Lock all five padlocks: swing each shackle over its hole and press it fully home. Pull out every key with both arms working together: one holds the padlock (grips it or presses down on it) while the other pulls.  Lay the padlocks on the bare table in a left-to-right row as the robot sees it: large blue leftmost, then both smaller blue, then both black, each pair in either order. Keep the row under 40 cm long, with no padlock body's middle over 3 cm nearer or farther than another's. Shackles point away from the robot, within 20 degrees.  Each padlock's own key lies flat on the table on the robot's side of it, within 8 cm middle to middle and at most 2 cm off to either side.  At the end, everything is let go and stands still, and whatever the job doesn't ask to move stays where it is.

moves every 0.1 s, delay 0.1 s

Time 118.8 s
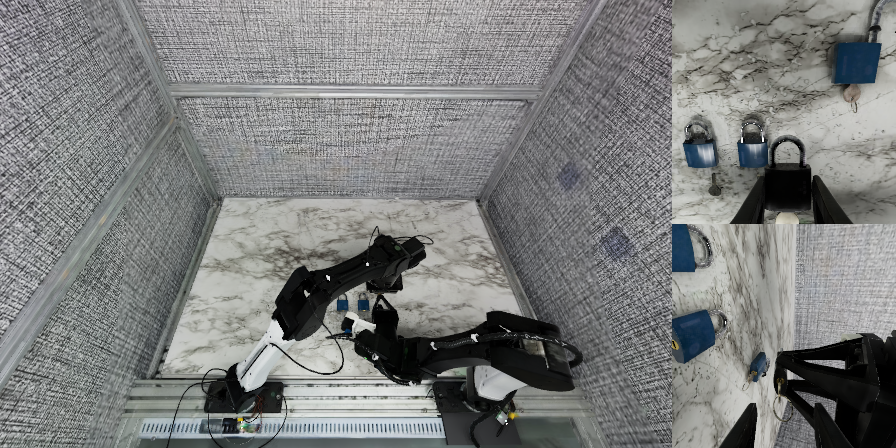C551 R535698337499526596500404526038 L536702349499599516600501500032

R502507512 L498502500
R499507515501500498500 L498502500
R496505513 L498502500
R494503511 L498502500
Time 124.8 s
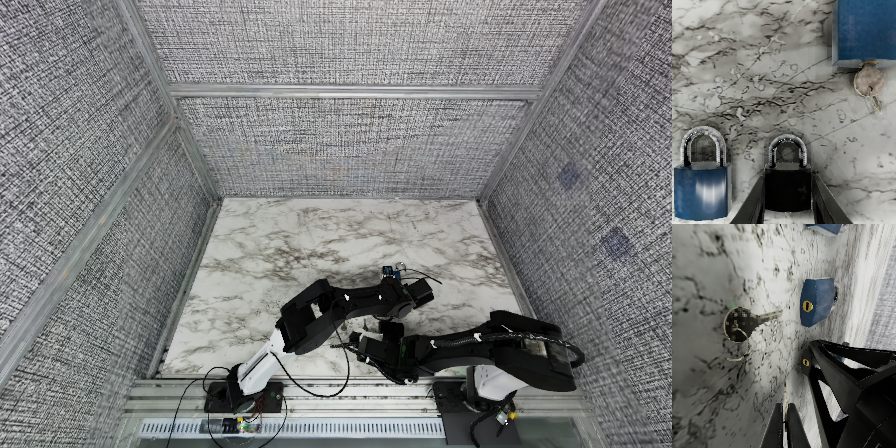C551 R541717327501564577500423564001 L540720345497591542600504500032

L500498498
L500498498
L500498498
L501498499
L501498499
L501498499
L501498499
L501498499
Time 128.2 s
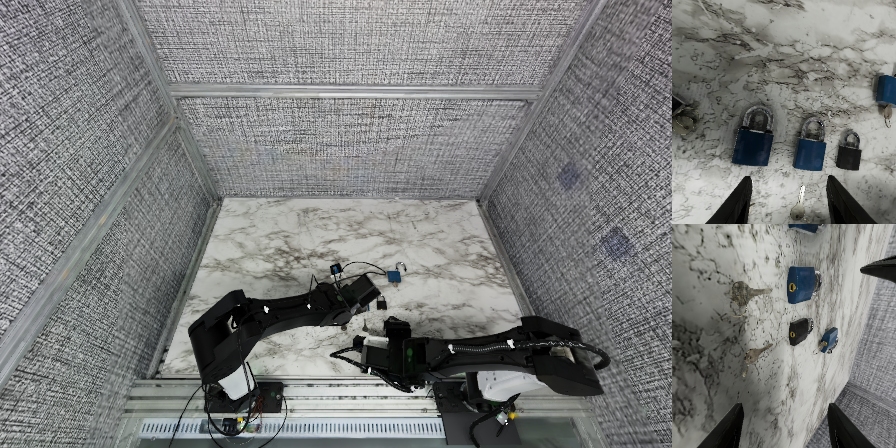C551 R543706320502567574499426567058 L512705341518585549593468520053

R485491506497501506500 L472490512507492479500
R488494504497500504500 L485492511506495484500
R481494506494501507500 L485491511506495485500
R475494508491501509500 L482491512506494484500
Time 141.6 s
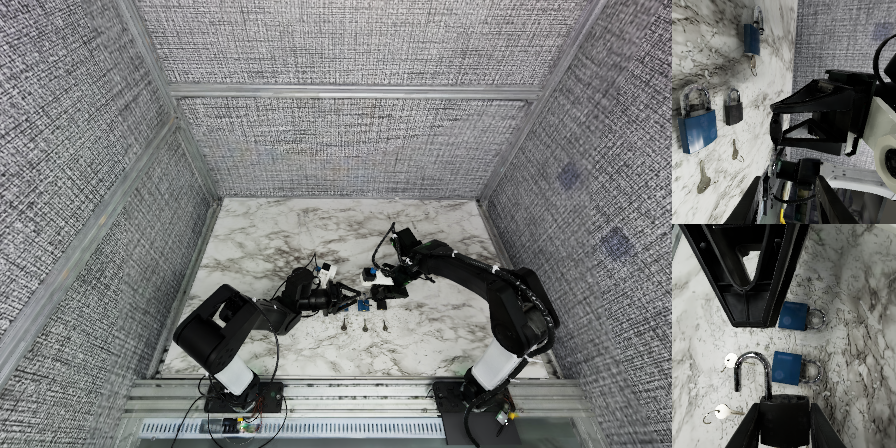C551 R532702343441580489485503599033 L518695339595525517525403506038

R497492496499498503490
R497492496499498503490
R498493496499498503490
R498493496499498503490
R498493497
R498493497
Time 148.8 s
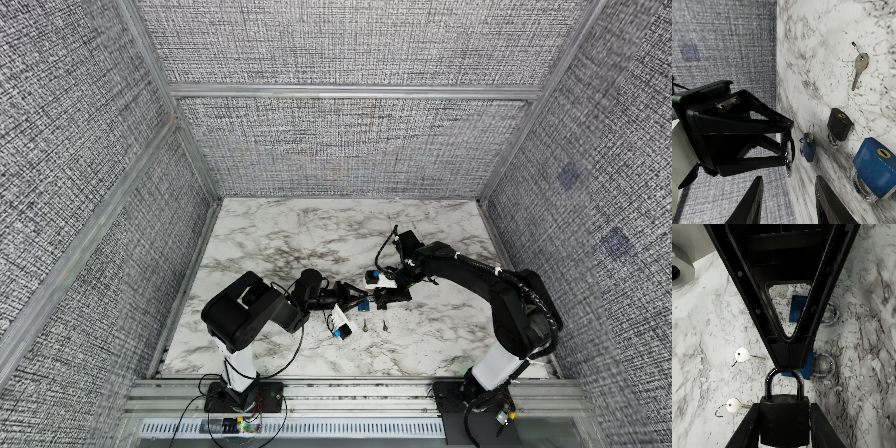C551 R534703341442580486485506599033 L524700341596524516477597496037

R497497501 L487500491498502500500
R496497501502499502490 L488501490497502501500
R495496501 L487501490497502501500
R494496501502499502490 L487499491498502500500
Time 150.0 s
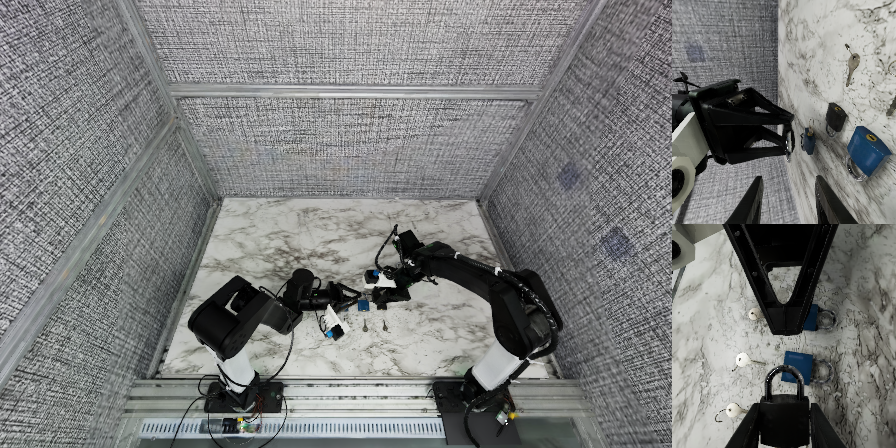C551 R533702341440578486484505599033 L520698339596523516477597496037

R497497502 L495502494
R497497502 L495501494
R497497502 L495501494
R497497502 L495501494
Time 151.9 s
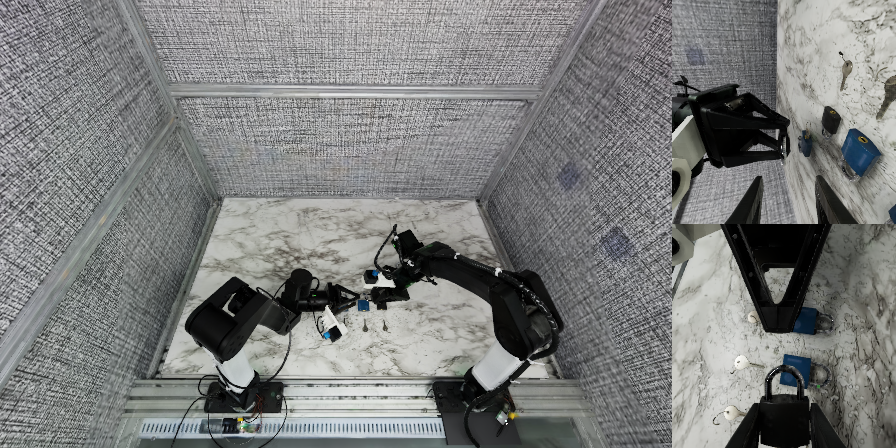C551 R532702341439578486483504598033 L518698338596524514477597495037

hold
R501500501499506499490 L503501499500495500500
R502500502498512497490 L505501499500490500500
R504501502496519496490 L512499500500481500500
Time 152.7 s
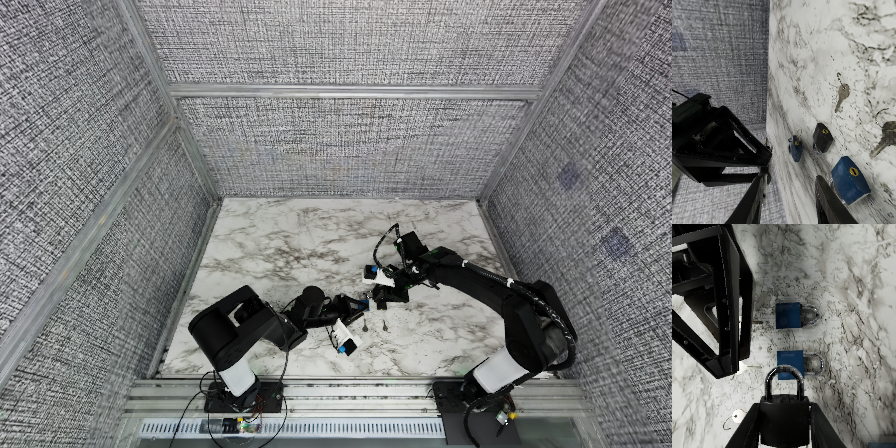C551 R533700342441581498506507600033 L526701331591529528473596488037

R515510506492530493490 L528487518503460497500
R515509507492530493490 L530487520503459497500
R517510507492531493490 L529492519502458498500
R518510507493531493490 L524496516501458499500
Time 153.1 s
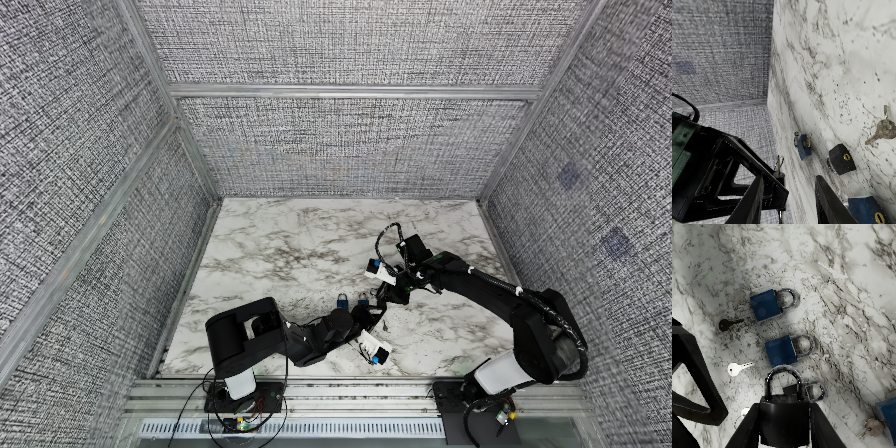C551 R536700343447585508534513593033 L538699329580529552476596485037

R519511506493530493490 L520498515501458499500
R519510507493530493490 L514499513501459500500
R520510508493530492490 L510501512501459500500
R520511506493530492490 L503502510501460501500
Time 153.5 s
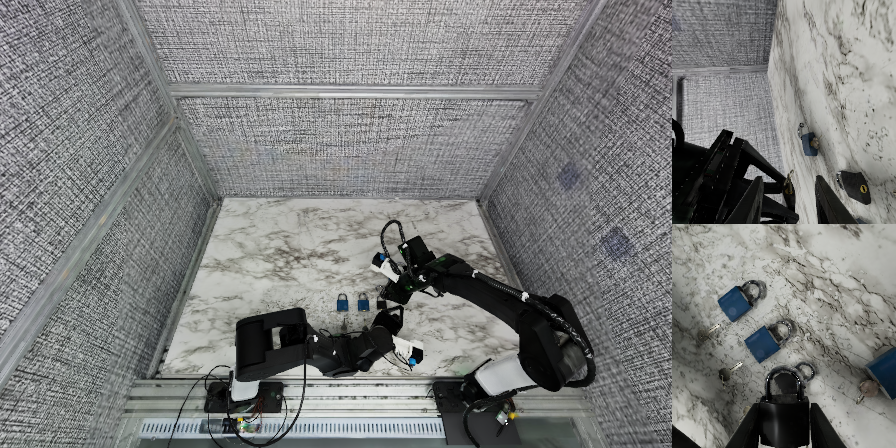C551 R540701345456588516560515579033 L550697329560528575482596479037

R521510505493531492490 L497503508501461502500
R521508505493531492490 L489505507501465503500
R521507505493531492490 L485506506502470503500
R520506505493530492490 L483507505502478503500
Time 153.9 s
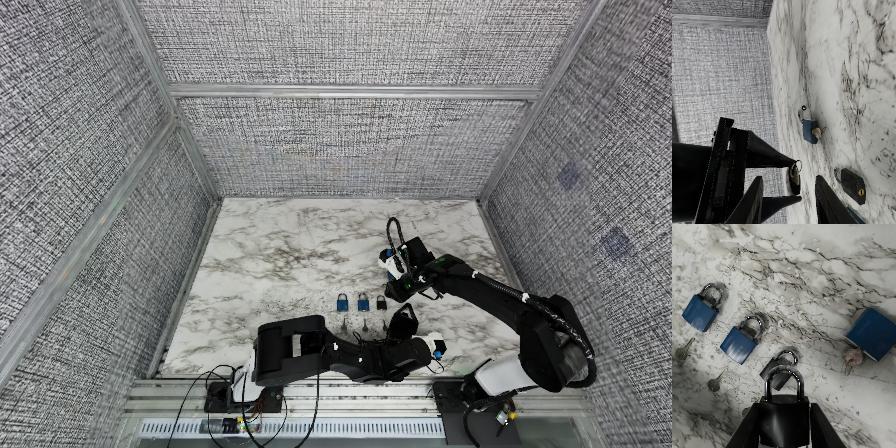C551 R545702346467592521580516558033 L554696331535529589490596473037

R519504507494530492490 L485507503503485503500
R517504508494530492490 L489505502503490503500
R516506507493531491490 L494502501504493502500
R515509505492531490490 L497500500504495501500
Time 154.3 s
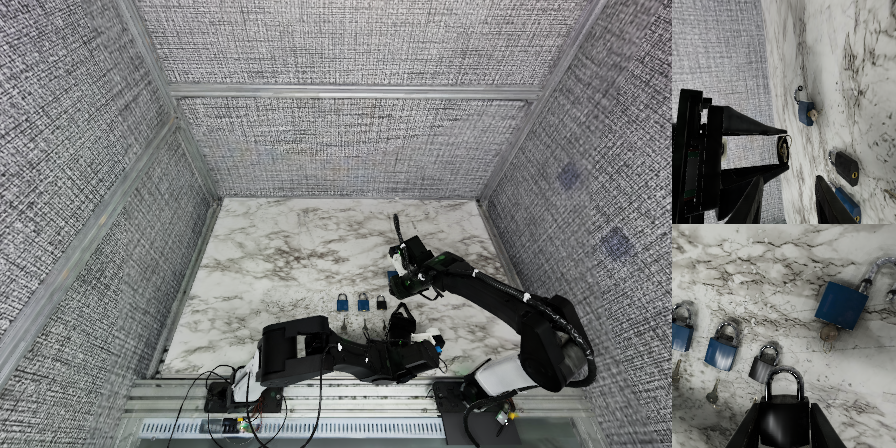C551 R549702347477595523593514532033 L551698332524530592491595471037

R515510504492531490490 L499499500504495500500
R515509503492531490490 L500500503504496500500
R514509502493531490490 L501501507504496500500
R512508501494526490490 L502502511504496500500
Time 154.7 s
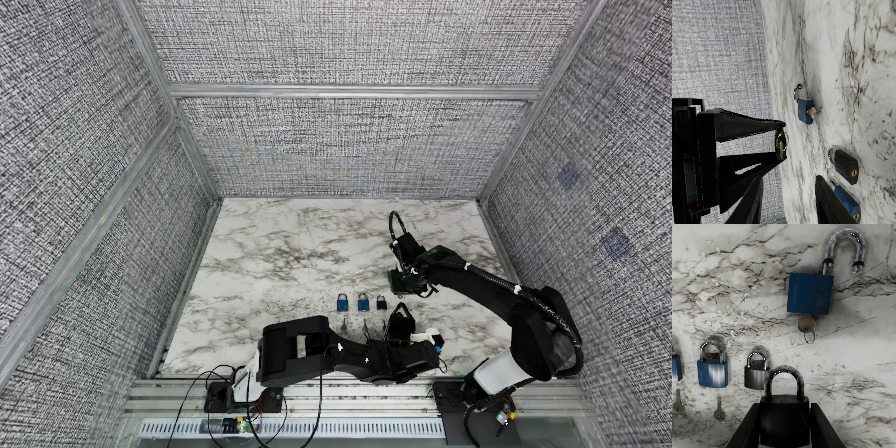C551 R550702349489597521599511504033 L550698332523530592491595471037

R511508500495521491490 L503502512504496500500
R511508500495516492490 L503501513503496500500
R511508500496513492490 L504500513503497499500
R510508500497509492490 L506499512503497499500
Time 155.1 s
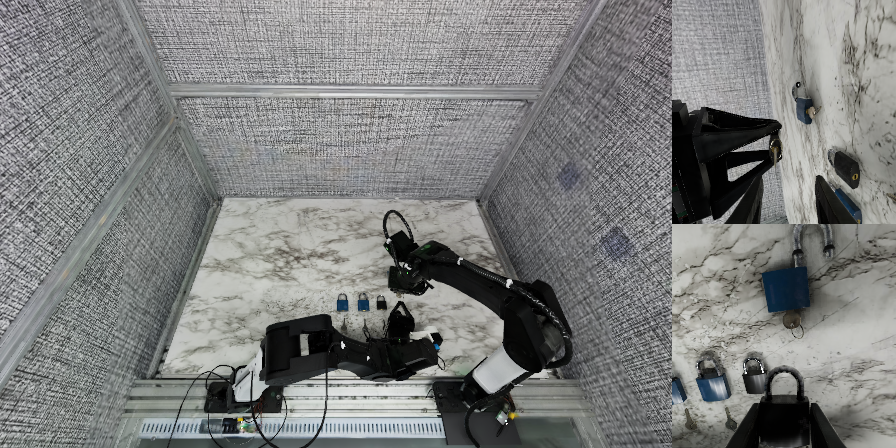C551 R551702349496598518599507484033 L550700334522530593490595472037

R509508500498506493490 L507500512503498499500
R508508501498503494490 L507500510503498499500
R508508502499502494490 L506499507503498499500
R508508502499501494490 L505497505503498498500
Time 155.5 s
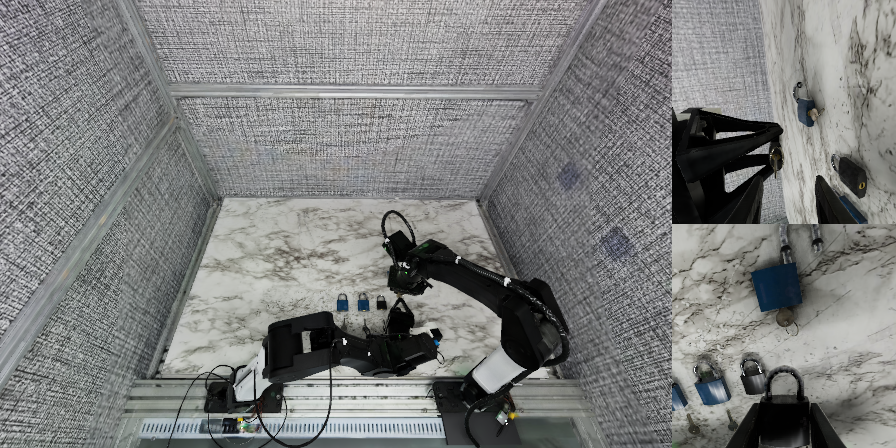C551 R551702348498599516598505479033 L550700337521530593490595472037

R508508502499501494490 L505497504503498498500
R508508502499501494490 L505498504503498498500
R508508502499501494490 L504498504502498499500
R508508502499501494490 L504499504502498499500
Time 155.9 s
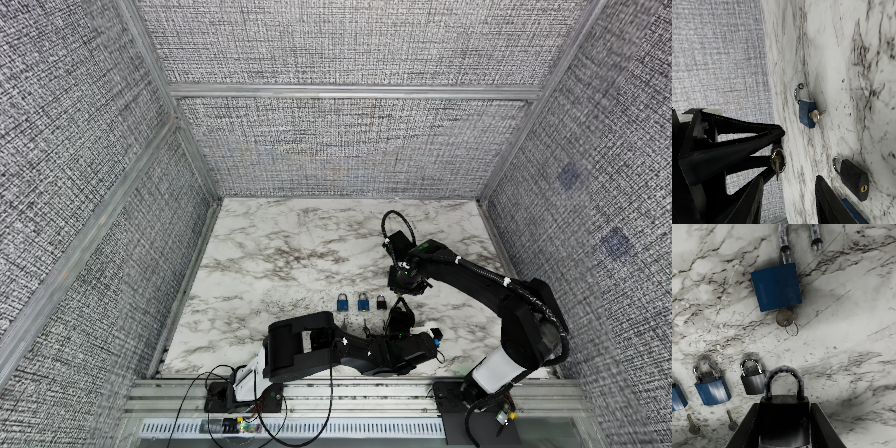C551 R551702348498599516598505479033 L551700337522529593490596472037

R507508502499501494490 L503499504502498499500
R507508502499501494490 L503498503503497499500
R506506502499500495490 L503498503503497499500
R506504502500500496490 L503498503503497499500
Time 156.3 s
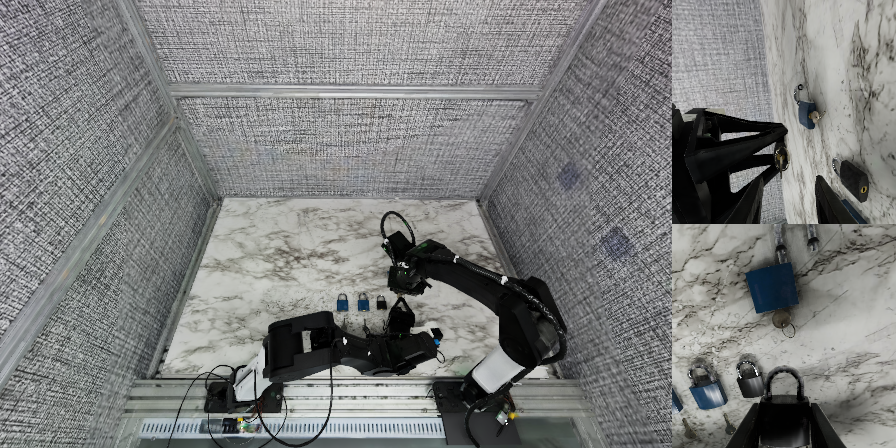C551 R552703348500599516598503478033 L551700337522530593490595472037

R505504502500500496490 L503498503503497499500
R505504501500500496490 L503498503503497499500
R505504501500500496490 L503498503503497499500
R505504501500500497490 L502498503503497499500
R505504501500500497490 L500498502502498500500
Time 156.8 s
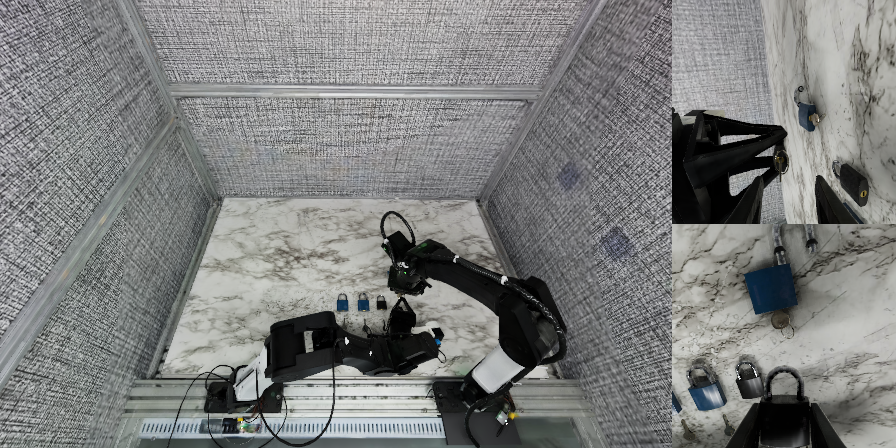C551 R552703349500599516598503478033 L552701337522529593491596472037

R504504501499500497490 L499497502
R504504501499500497490 L499497501
R504504501500500497490 L499497501
R505504501500500497490 L499497501
R504504501500500497490 L499497501
R504504501500500497490 L499497501
R504504501500500497490 L499497501
R505504501500500497490 L499497501
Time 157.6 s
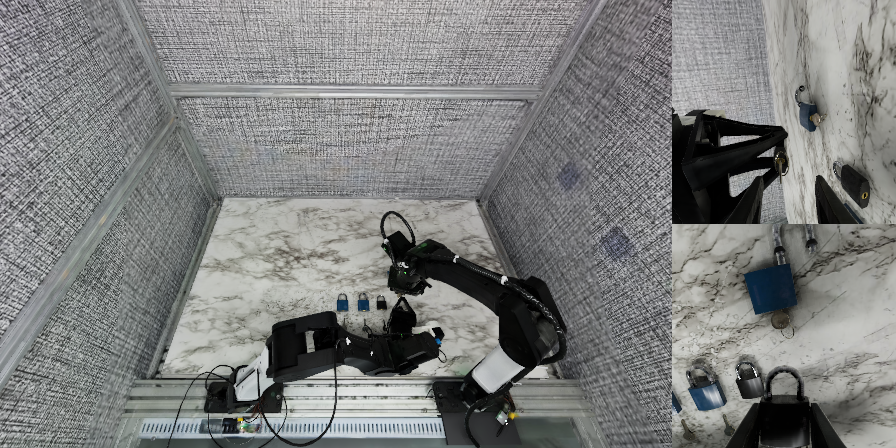C551 R552703349501599516598503478033 L552701338521528594491596473037

R504504501500500497490 L499498501
R504504501499500497490
R504504501499500497490
R504504501
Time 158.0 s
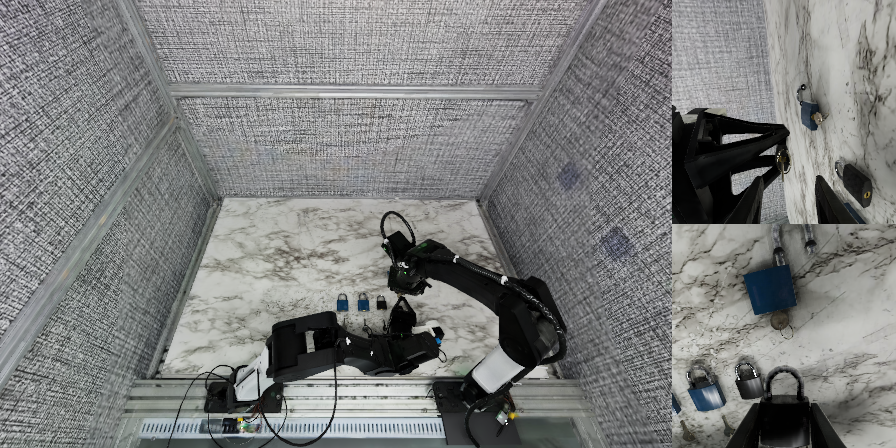C551 R552703349501599516598503478033 L552700338520528594491596474037

R504504501
R504503501
R504503501
R504503501 L500500503
R504503501 L500500506501500499500
R504503501 L501502512
R503503501 L501504515
R502502501 L502507514
L503508511
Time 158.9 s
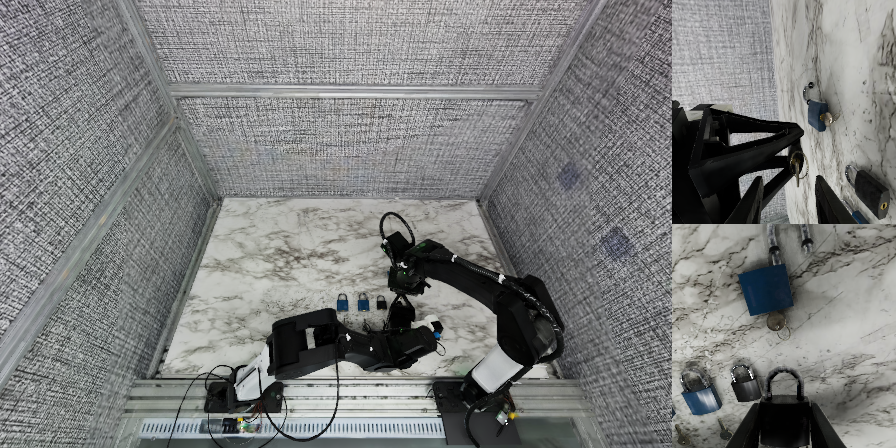C551 R553704349503599515598501478033 L551699342519526595493597475037

L505506505499504500500
L505505503499503500500
L504505501499503500500
R501501498 L503506500
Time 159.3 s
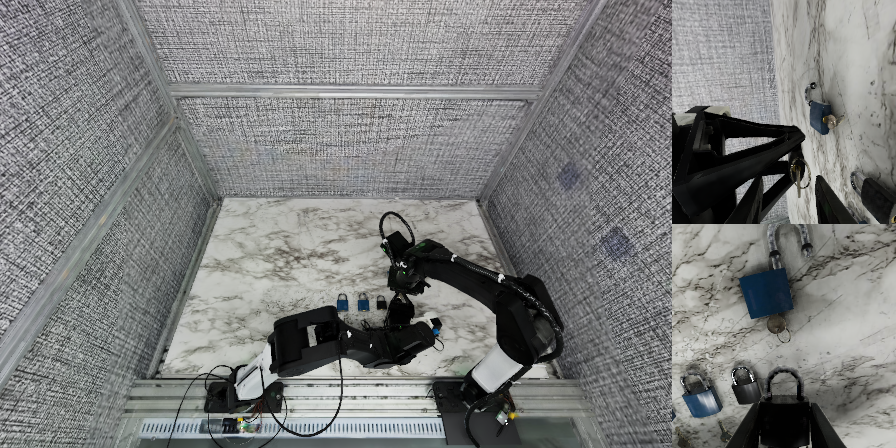C551 R553704349503599516597501478033 L552700344519525595493597476037

R501501498 L503506500499502500463
L502506500498502500463
L502506500498502500484
R500502497 L503500500
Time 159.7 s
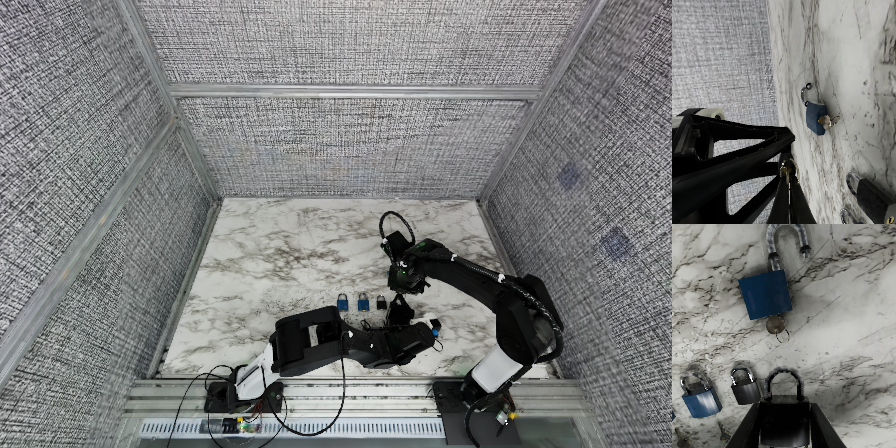C551 R553703350504599516597500478033 L552701344519526595491597475001

R500502497 L503500500
R500502497 L503500500
R500502498 L502499498
R500502498 L502499496
R500502498 L501497491
R500502498 L499496486
R500502498 L497495482
R500502498 L495493478
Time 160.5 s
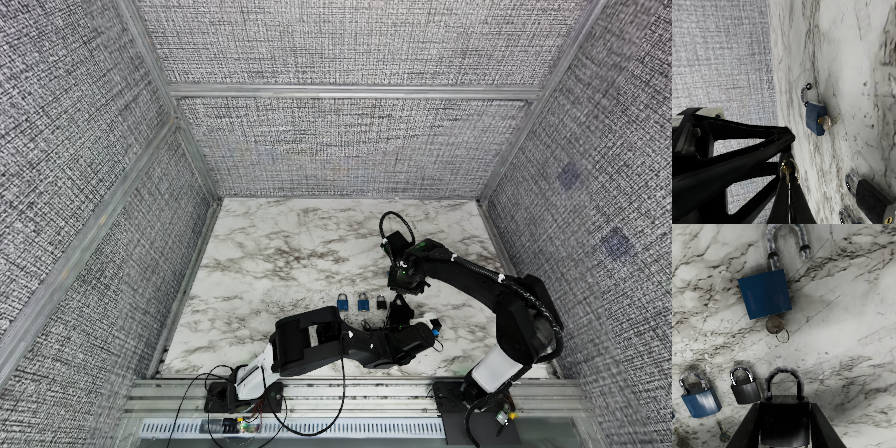C551 R553704349504599516597500478033 L552701343519526595492597475001

L493492476
L493492476
R498501501 L493493480
R498501501 L493494484
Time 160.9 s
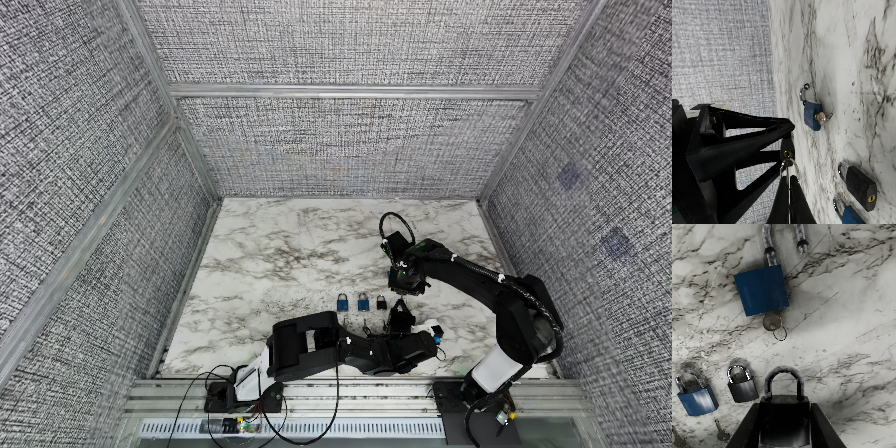C551 R553704349504599515598499478033 L552700338521526594493597475001

R499503500503498501490 L492499488497500502500
R500504499504497501490 L494502490494500503499
R501507497508494500490 L498506488488500504499
R501504497513492501490 L504508486483500504499
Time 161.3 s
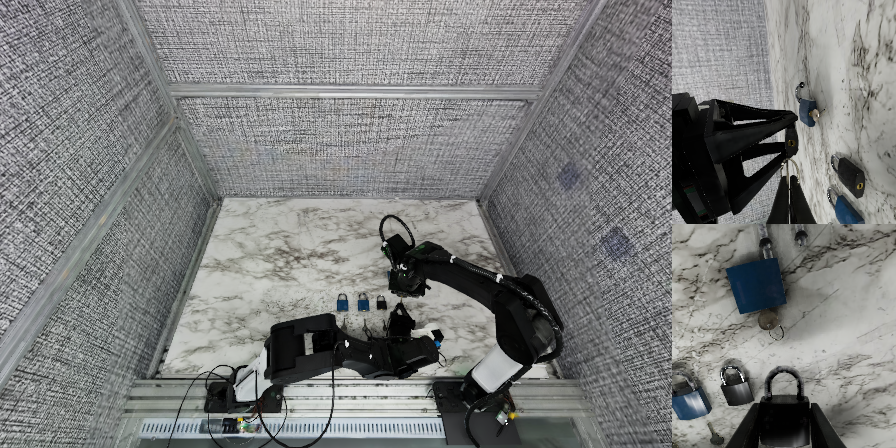C551 R554707347505599514598498479033 L551701336520529594491596472001

R501503499517490501490 L509510483479501504499
R501503502519490501490 L507518480477501506499
R500504506519490501490 L503529478475501509499
R499506506519490501490 L500537478475501511499
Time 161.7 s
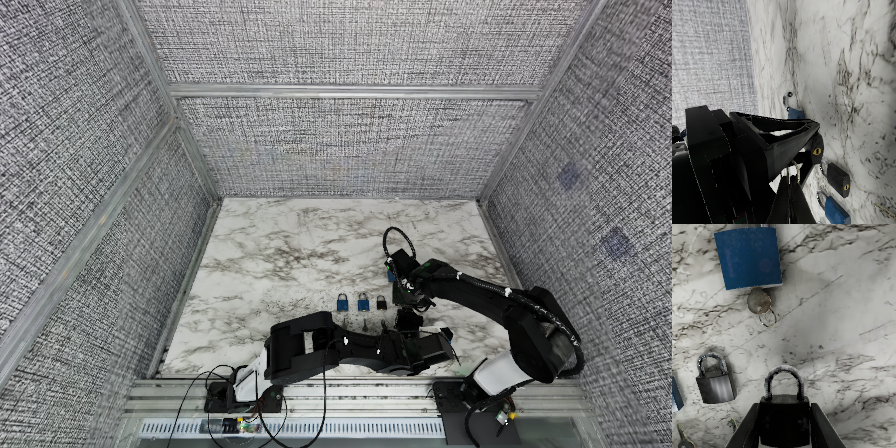C551 R556711342504597523599499489033 L556699333520543588493590457001

R498507507517491501490 L497537481478501510499
R497507507515493501490 L494534484481500509499
R495505509512495501490 L492529488487500507499
R495504511510497501490 L493526490492500506500
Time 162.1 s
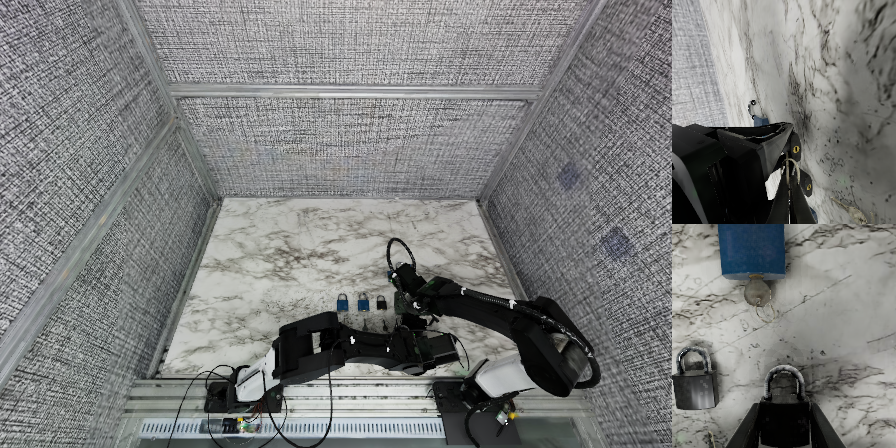C551 R558716341502594533600499497033 L558707329518560578487580441001

R495502512508499502490 L492524493495500505499
R496503512507500502490 L493522494496500505499
R496504511506500501490 L493521495496500504500
R498505509505501500490 L493521495497500504499
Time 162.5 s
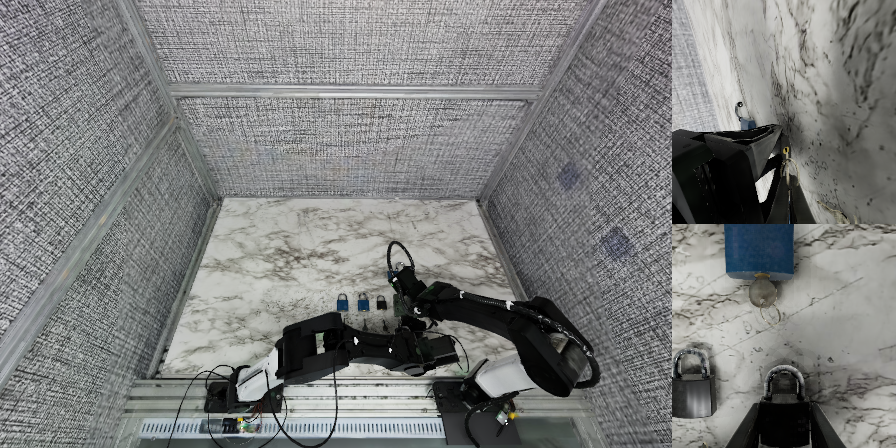C551 R557718341500593537600500500033 L558711328517563576486578439001

R498505509505501500490 L493521495497500504500
R498503508505501501490 L493520496497500504499
R498502508505501501490 L492520495497500504500
R498501508505501501490 L492518496498500503499
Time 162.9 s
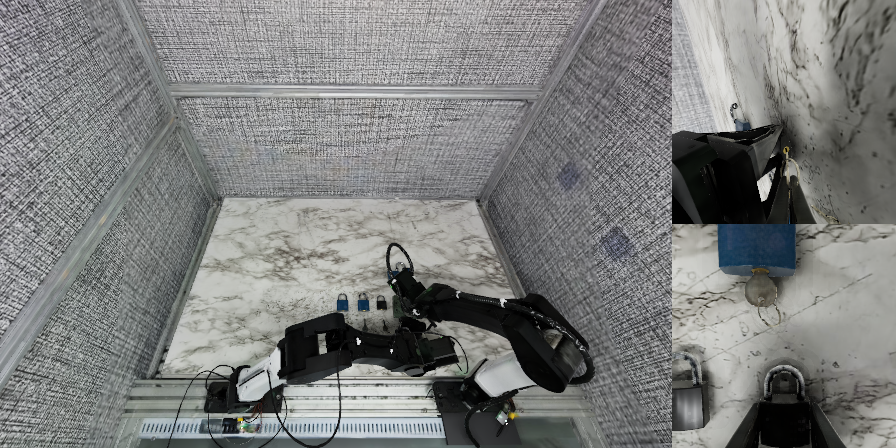C551 R557721341500593537600500500033 L558713328517563575486577438001

R498500508505501500490 L492517496498500503499
R499500507504501500490 L491516496498500504500
R500500506504501500490 L491516496498500504499
R500500505503501500490 L491515495498500505499
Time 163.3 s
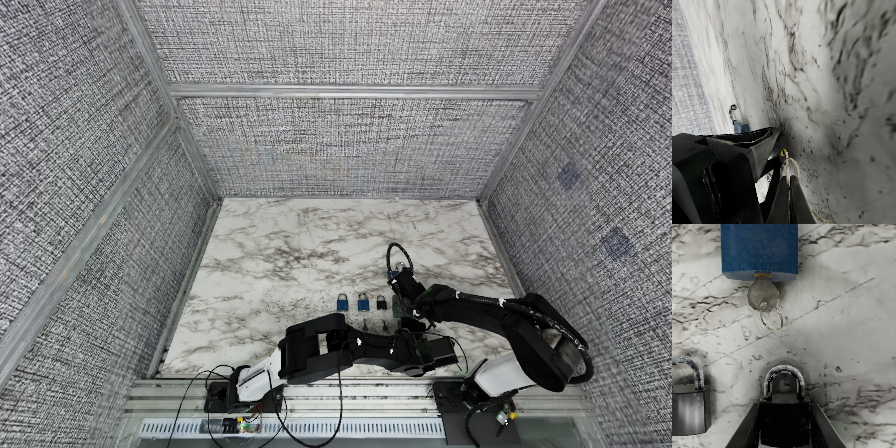C551 R556721342499592538600501500033 L558713328518563575487578438001

R500500505503501500490 L491515495497500505500
R500500505503501500490 L490515496497500505499
R500500505503501500490 L490515496498500505499
R500500505503501500490 L490515496498500505499
R500500505503501500490 L490515496498500505499
R500500505503501500490 L490515495498500505499
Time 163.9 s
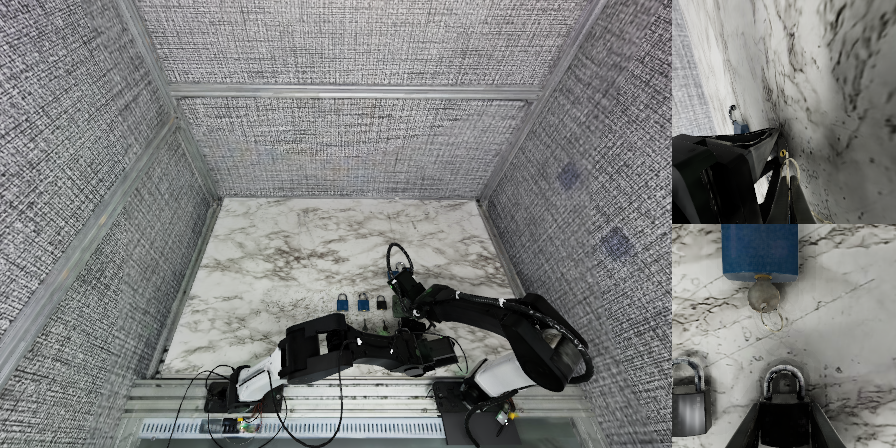C551 R556721342499592539600501500033 L558713328518563575487577438001

R500500504 L490515496498500505499
R500500503 L491513496498500504500
L492511496498500504500
L493510496498500503500
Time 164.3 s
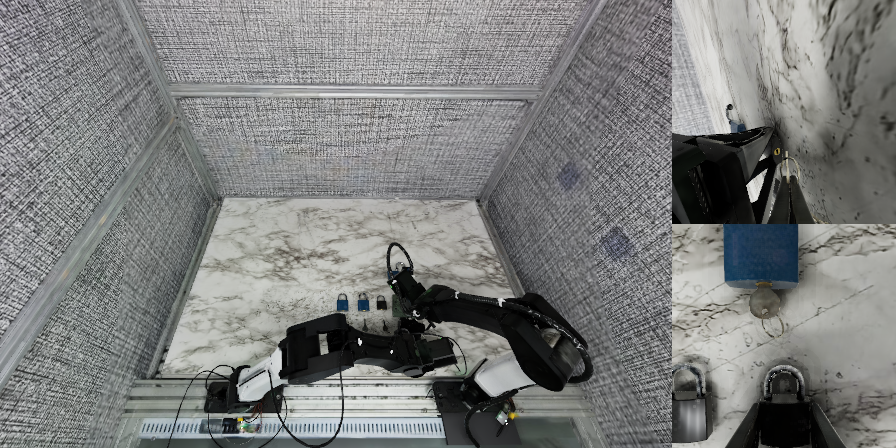C551 R556721343499592540600501499033 L558715328517564575486577438000

L493510496498500503500
L493509497498499503500
L493509497498499503500
L493509497498500504499
L493509497499500504500
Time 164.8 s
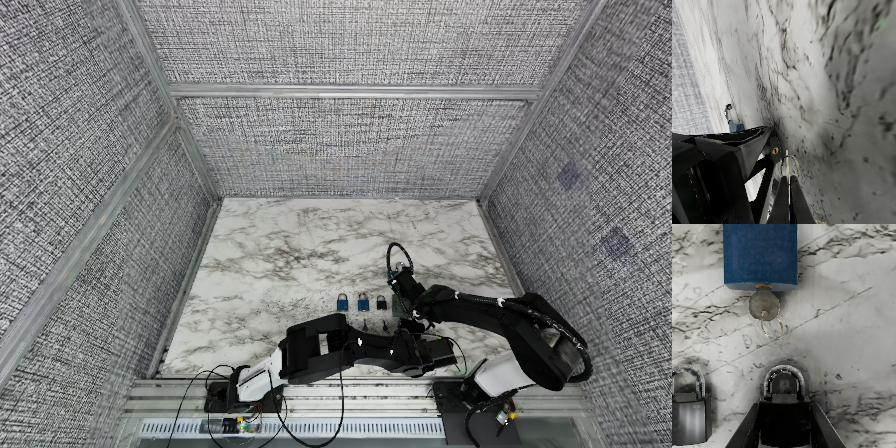C551 R556721344499591541600501499033 L558715328517564575486577438001

L493509497499500504499
L493509497499500504499
L493509497499500504499
L493509497499500504499
L493509497499500504499
L494507497499500503499
L495504498
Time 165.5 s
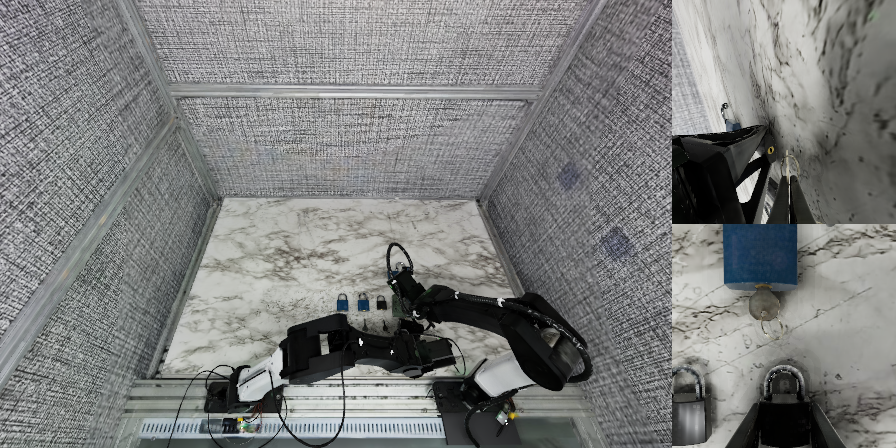C551 R556721344500591541600501499033 L557716328516565575485576437001

L497501499
hold
hold
R500500499500500500523 L499501499499500501515
R500500500500500500523 L498501499499500501515
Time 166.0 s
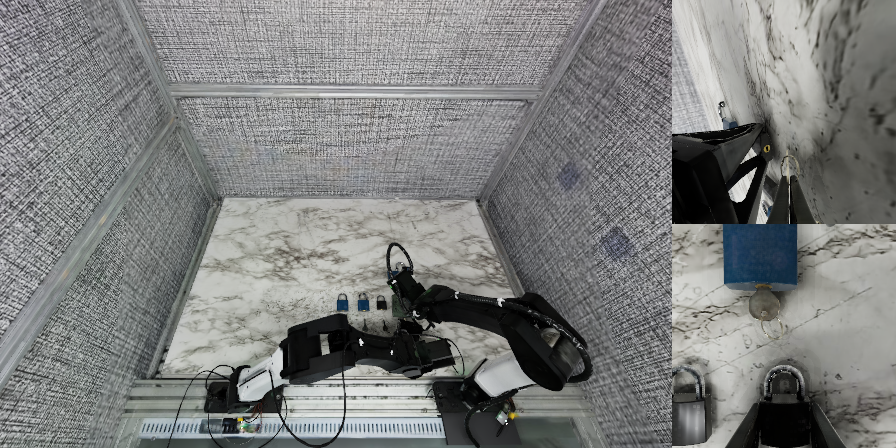C551 R556721344500591541600501499033 L556717328515565575485576437002

R500500500500500500520 L499500499499500501512
hold
hold
hold
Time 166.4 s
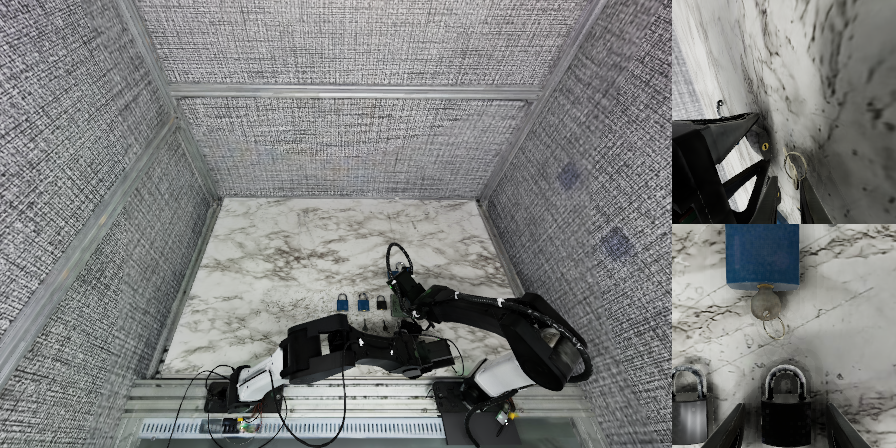C551 R556721344499591541600501499054 L556717327514565575484576437015

R501496500 L501499496
R501492500 L500499493
R501484500 L499495489
R500475500 L498491483
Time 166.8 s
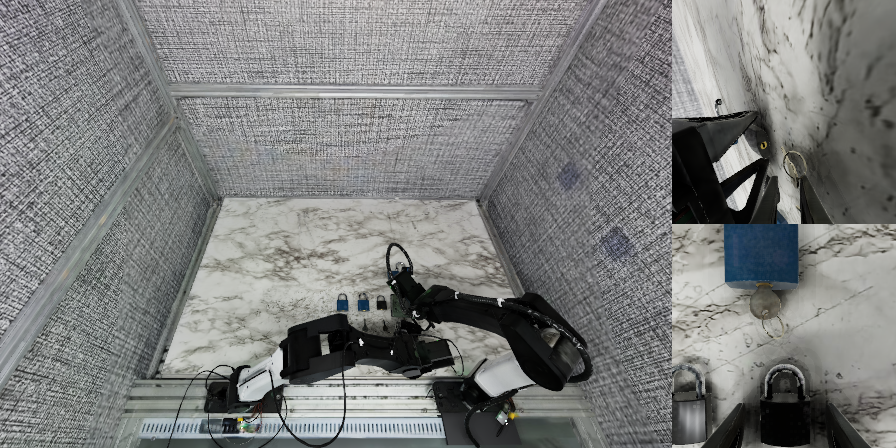C551 R556721343500591540600500499054 L555717327514566574484575436015

R499467502 L498482482
R497462504 L498472484
R498465508501500500517 L494463492499499494500
R500470511500500499517 L493453498498499488500
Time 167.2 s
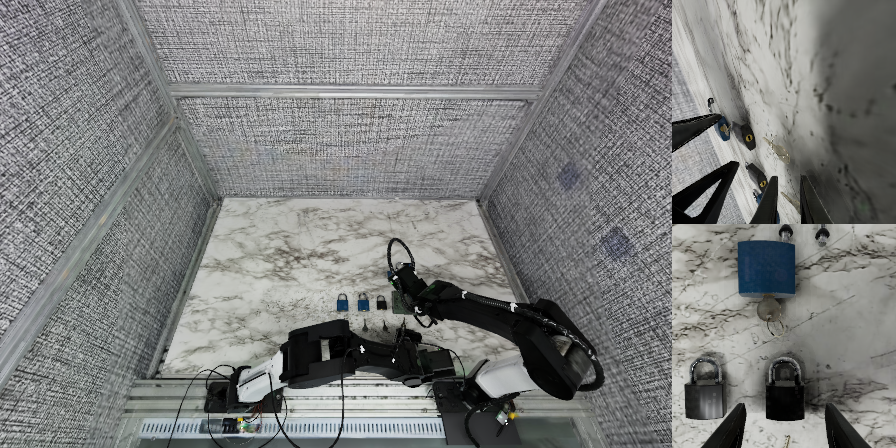C551 R556714344500591541600501499058 L554718322512567573481574435015

R500474521500500499509 L485452502495498480500
R500476529 L477459502492498475500
R499479535 L471470505490497472500
R497480537499497499500 L471476507489497470500
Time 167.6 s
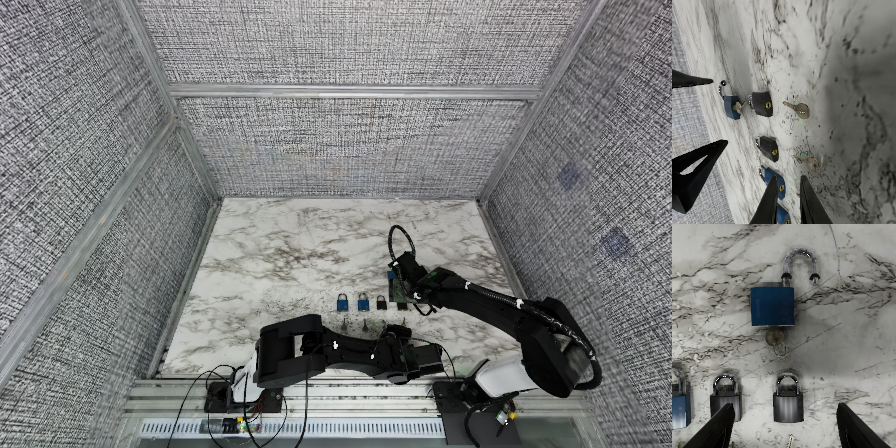C551 R556707350501591542600500497071 L545709321519569570491572431015

R496484527499496499500 L485479505492499473500
R495485524498496500500 L488479504492500473500
R495486522498496501500 L487478503492500472500
R495486522498497501500 L483479504493500474500
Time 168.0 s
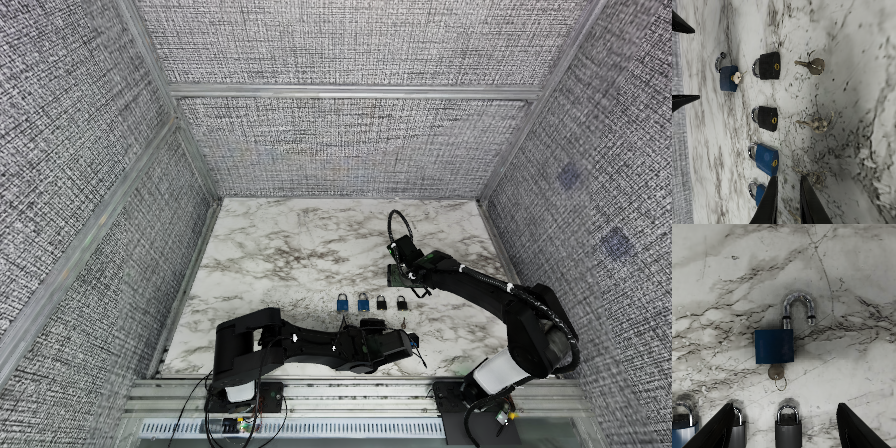C551 R555703360503591542600498497071 L532707323529572564506565424015

R496490519499497502500 L481476505493499473500
R495495514498497502500 L482476505493500471500
R496498511498497502500 L483478504494500474500
R495504508499497502500 L483478504494501473500
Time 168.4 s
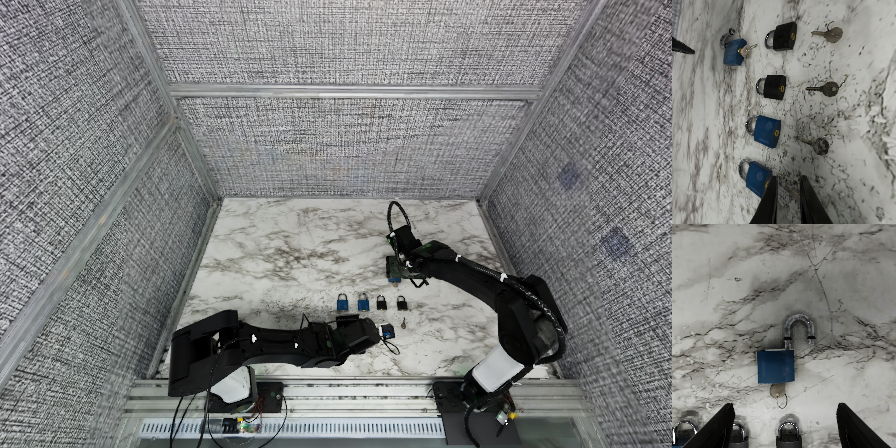C551 R555702366504591541600497497071 L519706324539571559520555419015

R495507506499497503500 L488477503494502473500
R494509506500498503500 L488478503495502475500
R495509505500498503500 L498478502497503479500
R496511503500498503500 L503478501498503480500
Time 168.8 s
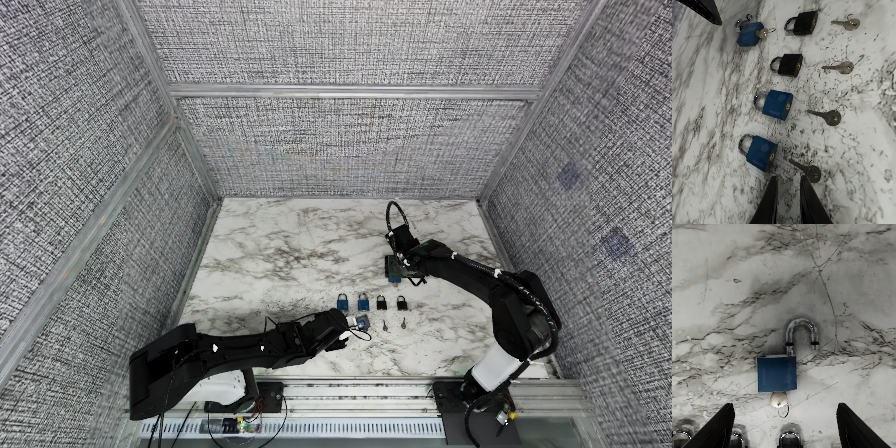C551 R555704367503591541600497498071 L509705326549568554532544416015

R496511502500498503500 L502480501498503481500
R496511503500498503500 L499481502498502481500
R495510503500498503500 L501480502499502482500
R495509503500498503500 L504479502500503483500
